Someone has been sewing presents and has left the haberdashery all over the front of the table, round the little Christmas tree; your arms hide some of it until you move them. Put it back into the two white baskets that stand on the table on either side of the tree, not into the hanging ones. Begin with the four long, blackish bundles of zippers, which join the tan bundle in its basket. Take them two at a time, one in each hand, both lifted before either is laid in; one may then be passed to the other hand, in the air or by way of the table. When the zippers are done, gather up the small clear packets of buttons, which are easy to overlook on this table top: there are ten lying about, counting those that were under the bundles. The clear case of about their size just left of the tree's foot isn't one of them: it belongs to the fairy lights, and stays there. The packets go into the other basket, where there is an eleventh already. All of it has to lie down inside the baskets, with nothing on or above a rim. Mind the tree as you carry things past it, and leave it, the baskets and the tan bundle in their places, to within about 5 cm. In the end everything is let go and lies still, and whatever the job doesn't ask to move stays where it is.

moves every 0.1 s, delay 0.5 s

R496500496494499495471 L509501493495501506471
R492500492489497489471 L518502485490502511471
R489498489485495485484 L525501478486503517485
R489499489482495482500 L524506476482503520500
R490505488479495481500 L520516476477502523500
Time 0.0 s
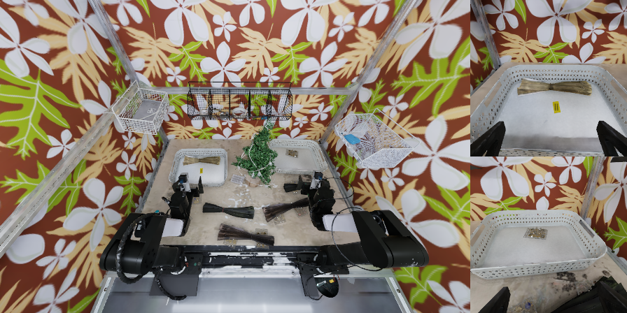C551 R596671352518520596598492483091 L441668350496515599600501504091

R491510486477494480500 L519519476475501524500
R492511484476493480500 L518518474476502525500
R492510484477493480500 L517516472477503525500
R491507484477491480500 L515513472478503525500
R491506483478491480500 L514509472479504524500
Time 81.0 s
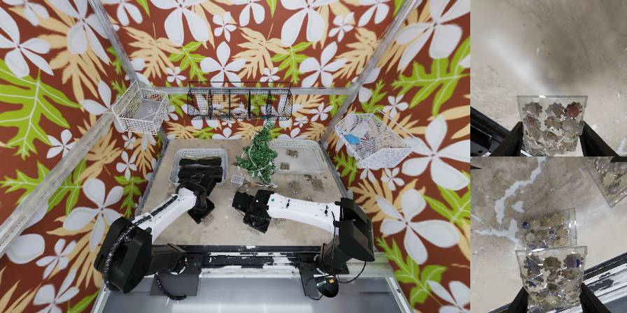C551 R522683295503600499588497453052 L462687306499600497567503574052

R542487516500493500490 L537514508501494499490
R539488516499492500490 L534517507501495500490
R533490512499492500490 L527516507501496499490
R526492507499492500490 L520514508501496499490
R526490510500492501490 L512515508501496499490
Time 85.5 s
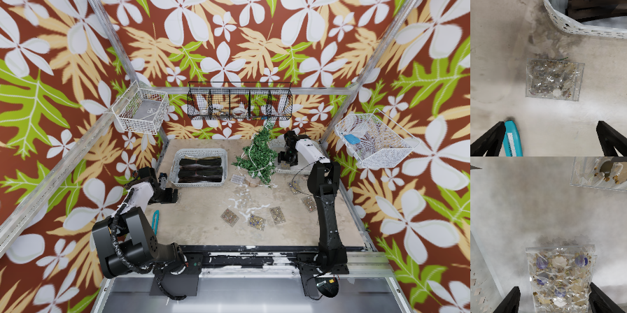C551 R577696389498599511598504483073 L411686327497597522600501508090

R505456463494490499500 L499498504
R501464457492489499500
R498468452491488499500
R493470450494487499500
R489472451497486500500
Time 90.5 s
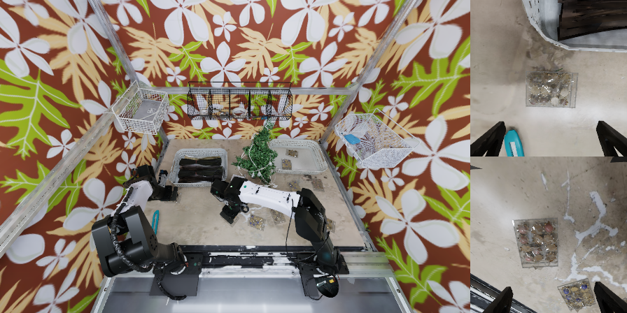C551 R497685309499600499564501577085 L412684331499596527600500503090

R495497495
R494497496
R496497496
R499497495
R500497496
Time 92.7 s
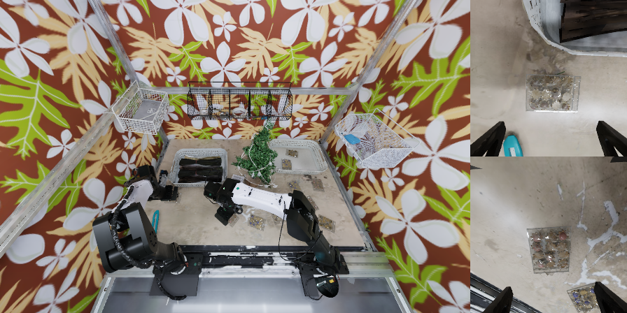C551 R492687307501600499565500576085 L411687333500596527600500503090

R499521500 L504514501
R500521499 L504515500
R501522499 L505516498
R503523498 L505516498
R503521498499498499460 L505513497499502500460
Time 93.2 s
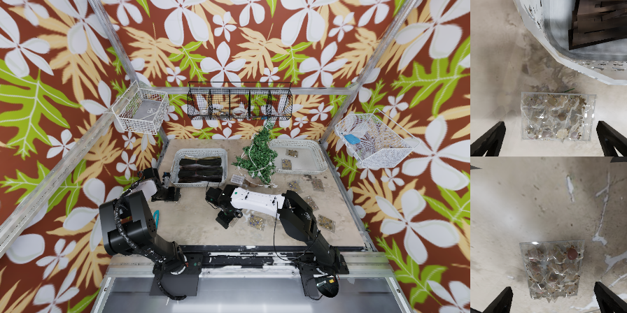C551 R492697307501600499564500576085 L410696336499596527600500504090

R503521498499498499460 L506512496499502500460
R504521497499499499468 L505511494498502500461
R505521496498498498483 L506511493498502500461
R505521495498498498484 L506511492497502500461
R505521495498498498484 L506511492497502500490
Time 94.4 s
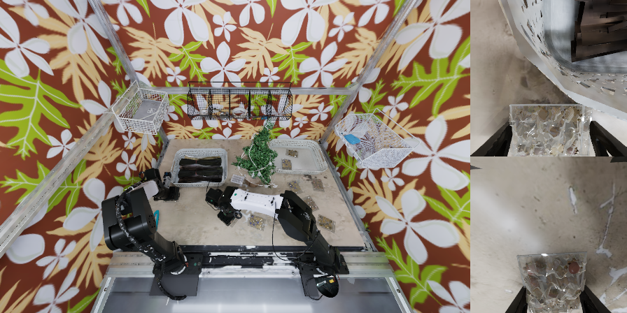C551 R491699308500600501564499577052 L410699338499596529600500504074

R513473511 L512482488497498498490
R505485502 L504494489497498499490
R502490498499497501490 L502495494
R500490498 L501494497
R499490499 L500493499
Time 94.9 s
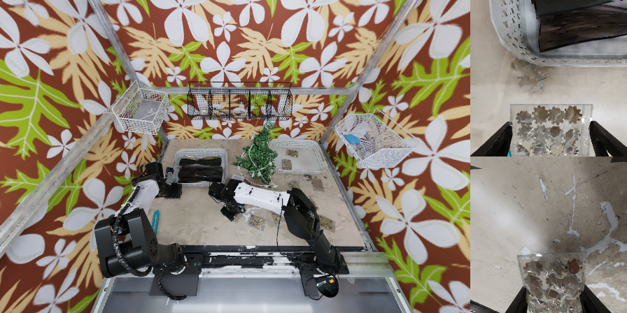C551 R497691312502600500564499577052 L419681335499595530600501500074

R499492500 L500493500
R499493500 L500493501
R499494500 L500495502
R499496500 L499497502
L499498502
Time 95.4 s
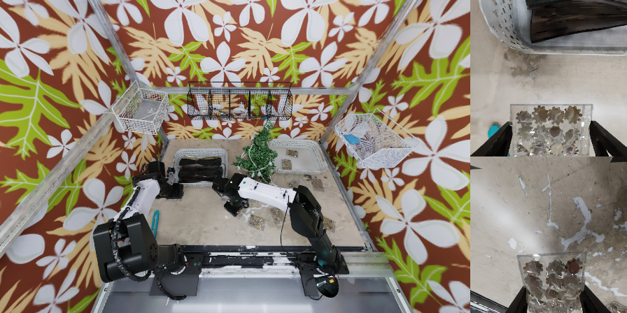C551 R499687314503600499564499577052 L421680332500597526600500501074

hold
hold
hold
hold
hold
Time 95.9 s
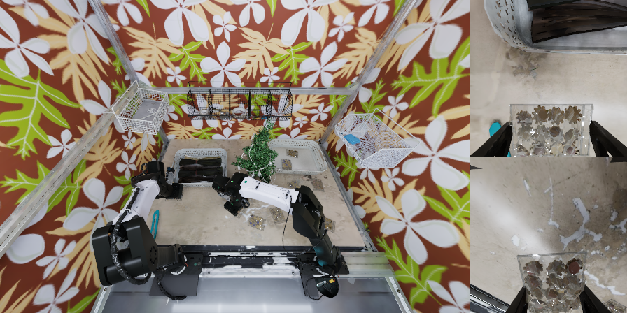C551 R499685314501600500563499578052 L421678331499596527600500502074

R513500497 L514503497500502500490
R526498494500501500490 L527505495500503500490
R538497490 L539507492499504499490
R541496492501502501490 L543512488498503499490
R540498495501502502490 L541514486498501499490
R540501495 L540515486498500500490
R539502494501501501490 L539514487499500500490
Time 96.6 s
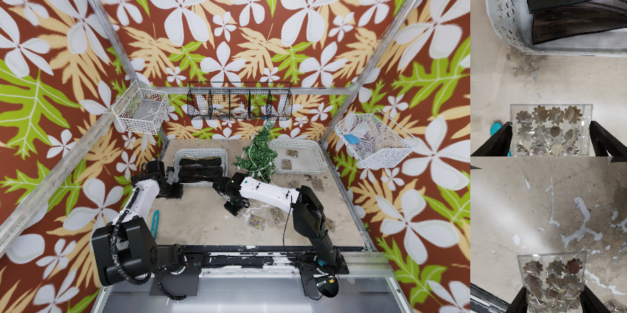C551 R501685313501600499563500578052 L423678332499596528600501501074

R539502492 L538513489499500500490
R539502491 L538513489499499500490
R540503491500501500490 L537513489499499501490
R541504490 L537514488499499501490
R541504490 L536516488499499501490
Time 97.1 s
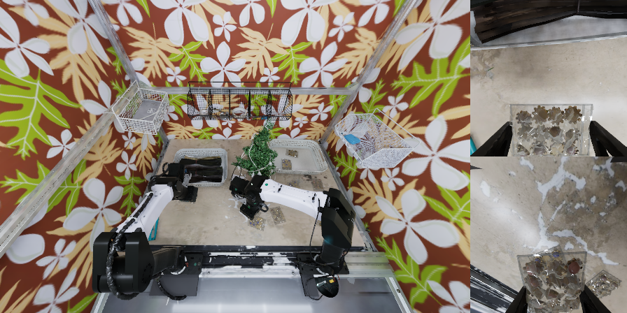C551 R519682308502600499565500576052 L441679329502596528600500491074

R542504488500501499490 L536518488498499501490
R542504488 L535520488498499502490
R543503491499501499490 L535520489498499502490
R544502494499502499490 L536518491499499502490
R544500500498503498490 L536516493499499502490
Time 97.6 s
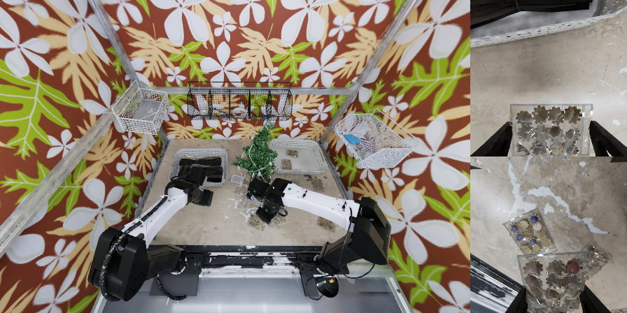C551 R535680304501600499566500575052 L459681325505596529599500484074

R543498503497504497490 L538514495500499501490
R539497511496504497490 L539514497502499500490
R536497516496505497490 L539516497502499500490
R530496524497505498490 L532523498501499501490
R525495530497505499490 L526529500
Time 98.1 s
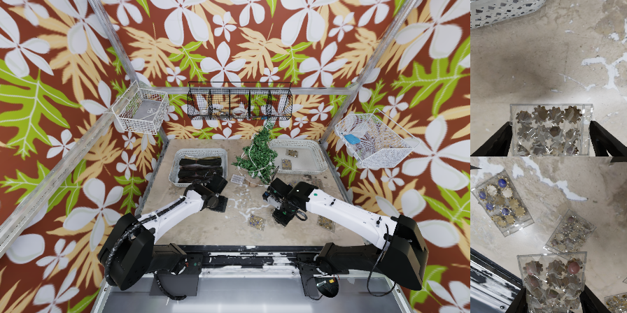C551 R551678302498600503570500571052 L476686320506596526598500478074

R520500535497505499490 L514530502
R518505536496505499490 L506529502
R515508537497505499490 L500520503502498500517
R514508539497506500490 L496516500501499501517
R514509540498507500490 L494513497500499503515
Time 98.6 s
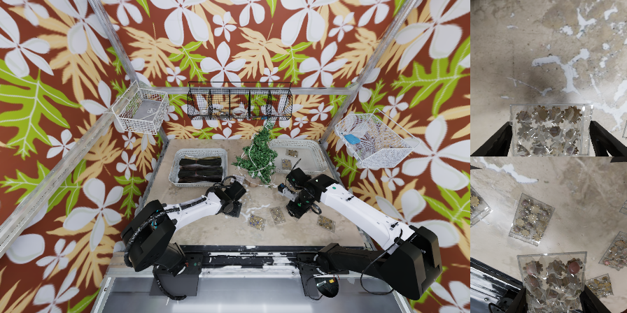C551 R566674309499600502578499563052 L492692316507596525597500474074

R514509542498507500490 L493513496499499503500
R513511542498507500490 L491501495499499504500
R513511542498507500490 L490489495498500504500
R513512541498508500490 L478480497496500505500
R514512540497508500490 L469471502495500504500
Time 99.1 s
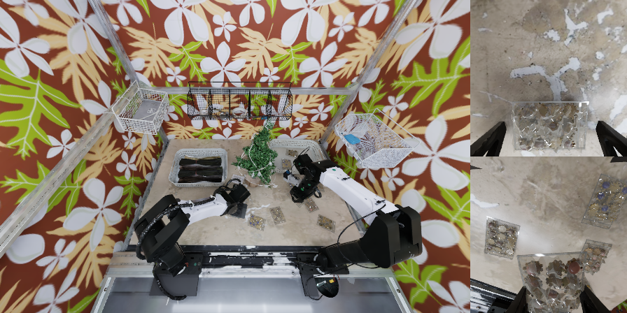C551 R574673324500600501584500554052 L496697318509596528597498475090

R510512526497506500490 L475476503496500502500
R510513525496506500490 L470483502494501502500
R511514526495507500490 L467490498492503503500
R513513537496509500490 L461491499492503503500
R515515538496511500490 L459489502493503502500
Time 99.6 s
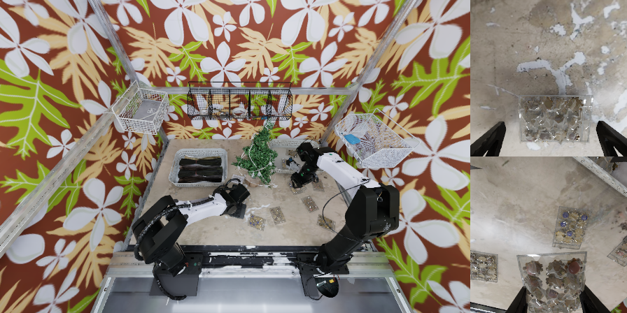C551 R579674342500600502589499545052 L494694317506596526597500476090

R516515536495511500490 L461489501493505501500
R516514534495512500490 L461491500492505501500
R516514534496512501490 L461492499492506501500
R516514532497512501490 L462491500493506501500
R516516531500512501490 L464489501493506500500
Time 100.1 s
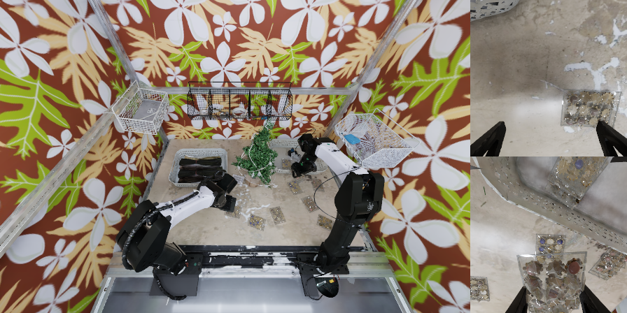C551 R583674357500600504592499539052 L480688321503598522598501480090

R517519531504512501490 L464488502493506500500
R517530527503511501490 L464489502493506500500
R517540528503511501490 L464491501493506500500
R516550527501510501490 L464493500492506500500
R514557524499509501490 L464495500491506500500
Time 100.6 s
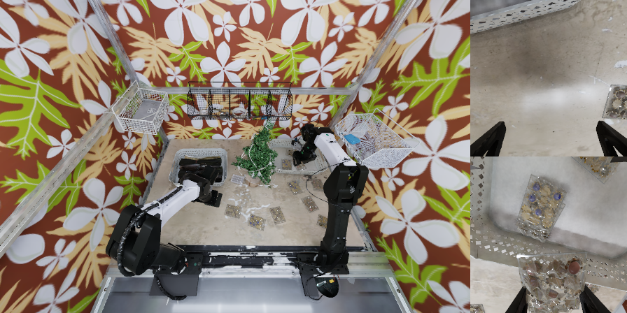C551 R589673375500600508596498527052 L463685325501599515598502481090

R510558518498507501490 L464496500491505500500
R507556513497505501490 L464496500491505499500
R505549509497504501490 L465496499491505499500
R503547504496503501490 L466496500491505499500
R503539501496503501519 L480498497492505498500
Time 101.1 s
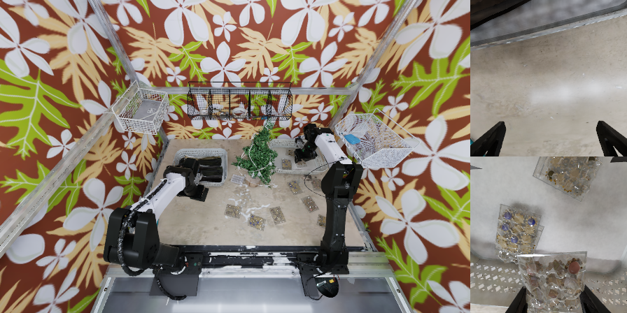C551 R595681383501599512599498516052 L447680329499599510598503480090

R503531499496503501519 L492500494493505498500
R503527498496503501515 L501502492495505498500
R502526498496502501500 L502502493495503498500
R502526498496502501500 L502502495496502498500
R502526498496502501500 L502502495496502498500
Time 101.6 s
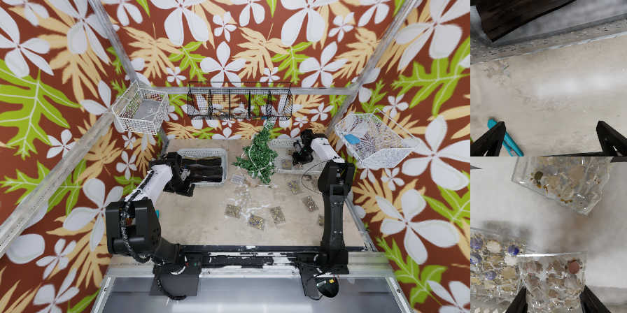C551 R597693387501599511599498513053 L431678332497600504598504480090

R502522497496502500500 L502502496497501498500
R502515497497502500500 L502501498
R502501497499501499500
R502486498501501499500
R500473493503500499516
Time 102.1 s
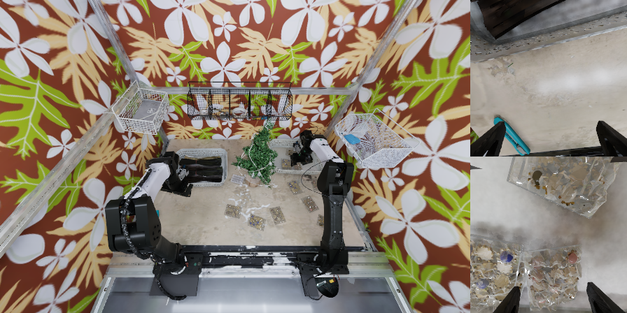C551 R597696388500599510599499512069 L429678331497600501597503476090

R498459488505499500516
R496447483506498500509
R492441478506497501500
R489439474506495502500
R488446473505495502500
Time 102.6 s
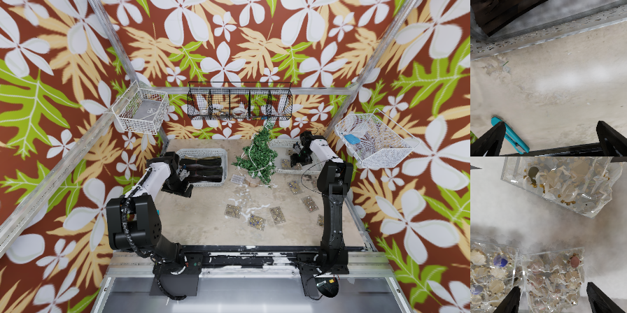C551 R597696388499600510599500511073 L430678330499600499597501475090

R487456468504494502500
R486464463503493502500
R485474458504492502500
R485477460508491502500
R484483464512490501500
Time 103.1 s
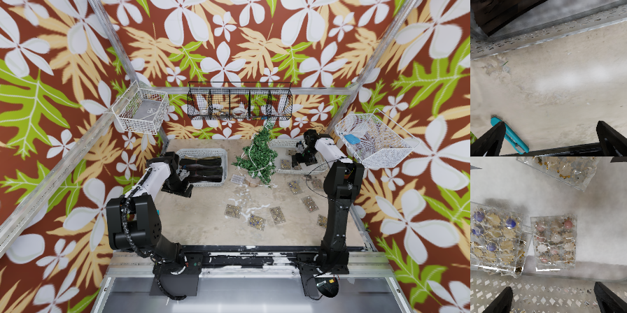C551 R596686380498599511599501511085 L430678330499600499597500475090

R483488469515490501500
R486487486514491501500
R487489492514492501500
R488490495514492501500
R488493487512492500500
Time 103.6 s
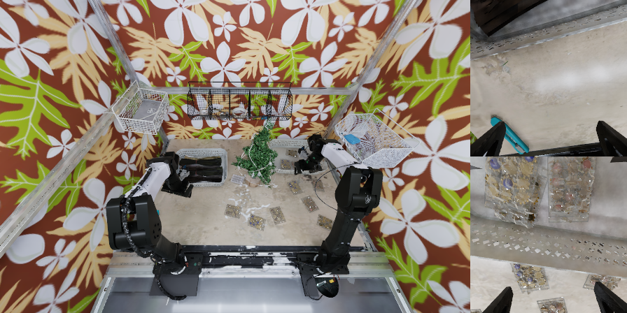C551 R594681362495600508599504514085 L430678330499600498597500475090

R489488493511493500500
R490486498511494500500
R491487499511494500500
R491489495509494500500
R491488496509494501500
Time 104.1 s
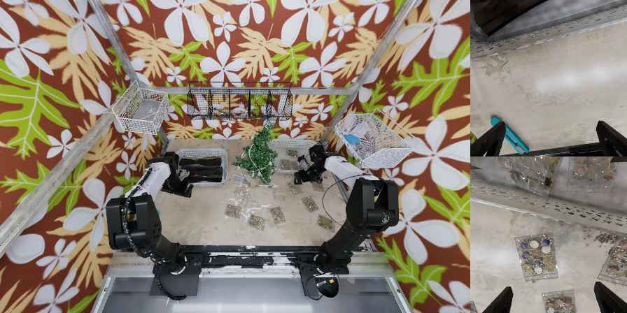C551 R591685350493599514598504520085 L430678330499600498597500475090

R491487498509495501500
R491488498509495500500
R491488497508495500500
R491488498508495500500
R493486500507495500500
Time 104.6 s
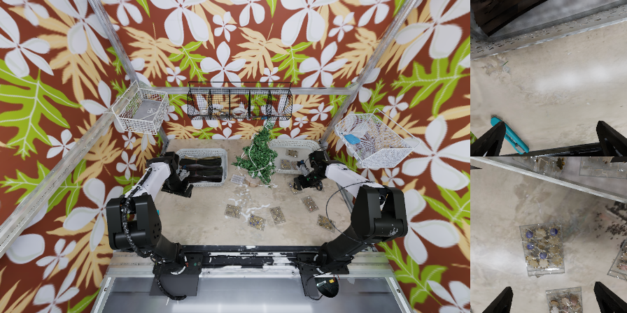C551 R589687346493598519597503523085 L430678330499600498597500475090

R494485502507495500500
R494485504507495500500
R494485503506496500500
R494485502506496500500
R494485502506496500500
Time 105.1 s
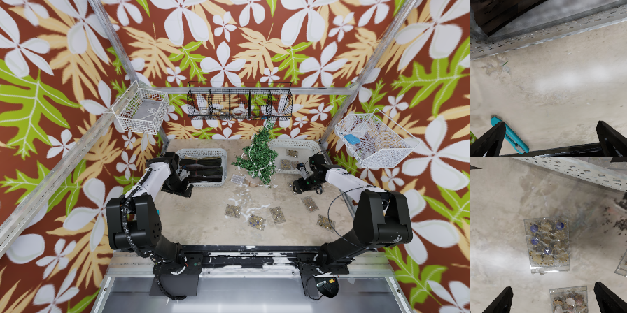C551 R588688343492597521597503525085 L430678330499600498597500475090

R495487502505497500500
R496493502503498500500
hold
hold
hold
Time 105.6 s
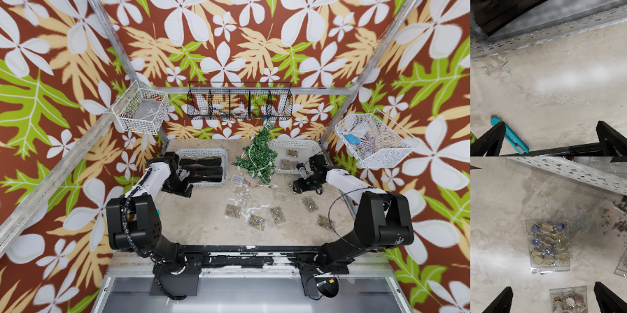C551 R588687343492597523596502526085 L430678330499600498597500475090

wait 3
R499511504504499502500
R497521509508497503500
R496528513510497504500
R496526520511497504500
R497522525510498503500
R497521523507499501500
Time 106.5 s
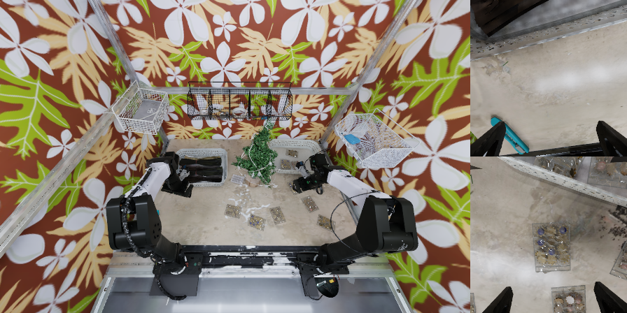C551 R586684344491596527596501529085 L430678330499600499597500475090

R499516518505500501500
R500513513503501500500
R500513509
R500513507
R500515505
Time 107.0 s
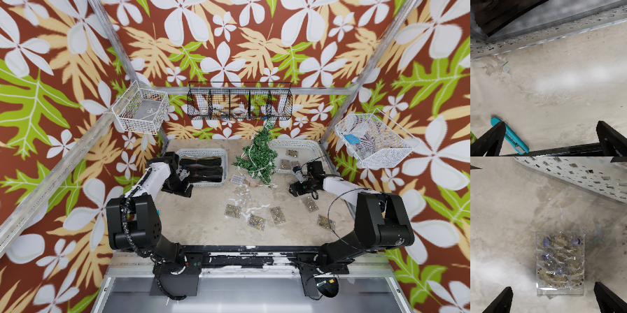C551 R584695346486593534595502533085 L430678330499600499597500475090

R500516504
R500515501498501500460
R501515497497501500460
R502515494495501500468
R502513491494501500483
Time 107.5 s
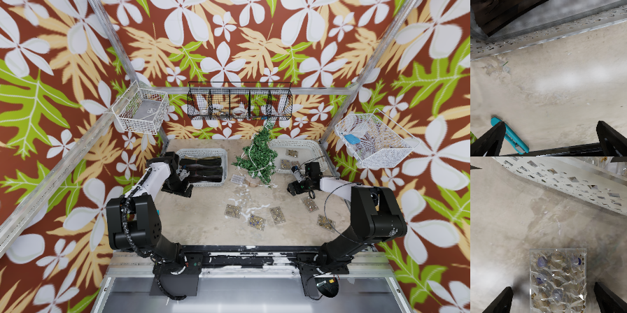C551 R584699350486592538594501533085 L430678330499600499597500475090

R502512492494502500484
R502513492494502500484
R504499488494501500490
R505486485494501500490
R508467493494501500490
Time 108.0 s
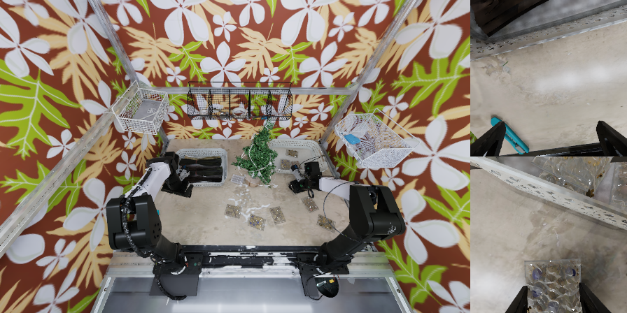C551 R583699353486590541594500533052 L430678330499600499597500475090

R509448506496501500490
R511439524
R512442527
R510466512497501500490
R507489498494501500490
R505507490492501500490
R505508492493501501490
